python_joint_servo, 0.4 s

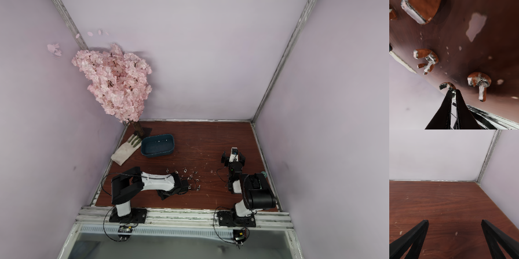R joints 3 89 11 68 10 -1, 363 -318 111, 97 -13 -22, -12 -99 7, 93. L joints -66 108 58 -69 -27 -19, 145 160 29, 21 59 -78, -76 -41 -51, 8. Camera -101 -86 930, 63 3 -77, 3 -100 -1
right.servo_j([0.047, 1.562, 0.185, 1.181, 0.179, -0.022])
right.gripper.move(0.093)
left.servo_j([-1.147, 1.893, 1.009, -1.201, -0.468, -0.330])
left.gripper.move(0.008)

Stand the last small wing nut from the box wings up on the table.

left.servo_j([-1.152, 1.926, 0.967, -1.211, -0.490, -0.352])
left.gripper.move(0.000)
